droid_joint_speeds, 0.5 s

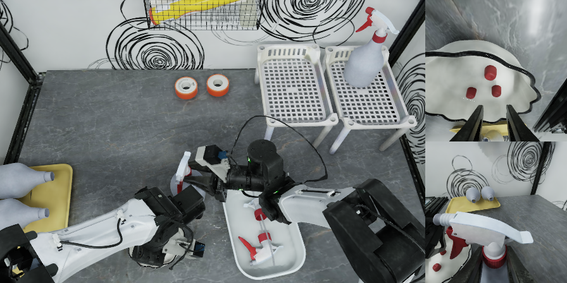R joints 32 110 48 48 -46 -11, 324 48 148, 16 97 -17, 99 -17 -1, 31. L joints -49 98 59 -61 -12 50, 183 142 53, 5 27 -96, -98 17 0, 31. Camera 6 1 845, 50 -1 -87, -2 -100 0

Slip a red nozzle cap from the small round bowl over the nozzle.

[0.00, 0.00, 0.00, 0.00, 0.00, 0.00, 0.73, 0.01, 0.01, -0.05, 0.06, 0.00, 0.01, 0.66]
